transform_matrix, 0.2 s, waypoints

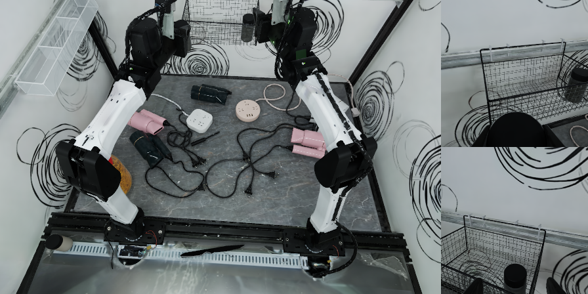R 549 -84 469, 93 37 6, 37 -93 1, 54. L 509 157 432, 95 -29 -8, -29 -96 0, 42. Camera -140 4 870, 49 3 -87, 6 -100 0
right matrix: -0.057 0.373 0.926 0.549 -0.017 -0.928 0.373 -0.084 0.998 0.006 0.059 0.469; gripper: 0.054
left matrix: 0.071 -0.290 0.954 0.509 -0.026 -0.957 -0.289 0.157 0.997 -0.004 -0.075 0.432; gripper: 0.042

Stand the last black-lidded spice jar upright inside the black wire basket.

right matrix: -0.056 0.375 0.925 0.549 -0.017 -0.927 0.375 -0.084 0.998 0.006 0.059 0.468
left matrix: 0.026 -0.273 0.962 0.505 -0.008 -0.962 -0.273 0.162 1.000 0.000 -0.028 0.451; gripper: 0.035
